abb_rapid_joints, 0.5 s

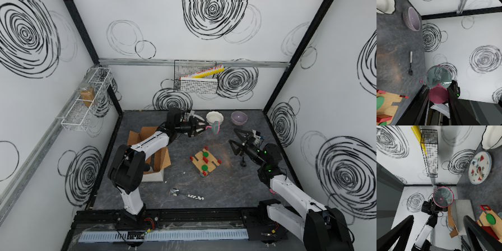R joints 8 57 22 38 -32 94, 310 -165 263, 76 65 4, 1 4 -100, 90. L joints -27 102 72 13 51 -74, 376 -30 261, 20 -97 -17, 0 -18 98, 34. Camera -138 82 884, 64 -3 -77, -2 -100 2
T_ROB_R: MoveAbsJ [7.7,56.7,21.9,37.8,-31.8,93.6], vmax, fine, tool0;
T_ROB_R: g_MoveTo 89.9;
T_ROB_L: MoveAbsJ [-26.7,101.6,71.9,12.7,50.6,-74.3], vmax, fine, tool0;
T_ROB_L: g_MoveTo 33.8;

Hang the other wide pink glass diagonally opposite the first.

T_ROB_R: MoveAbsJ [-8.5,35.4,36.1,-42.4,-24.3,54.2], vmax, fine, tool0;
T_ROB_R: g_MoveTo 91.1;
T_ROB_L: MoveAbsJ [-20.1,104.8,91.2,-24.9,47.4,-42.7], vmax, fine, tool0;
T_ROB_L: g_MoveTo 23.1;
